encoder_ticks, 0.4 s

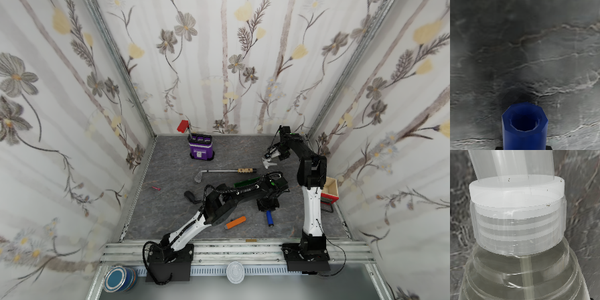R joints 1 142 124 -53 2 -113, 553 -294 29, 29 -2 -96, 87 42 26, 69. L joints -64 141 118 -59 15 -69, 187 -166 21, -16 -22 -96, 7 -97 22, 23. Camera -112 73 897, 63 -2 -78, -1 -100 1
2059,3667,3455,1449,2069,763,69,1314,3648,3392,1381,2218,1258,23

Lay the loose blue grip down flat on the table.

2063,3652,3461,1430,2059,770,29,1317,3643,3387,1377,2216,1256,50
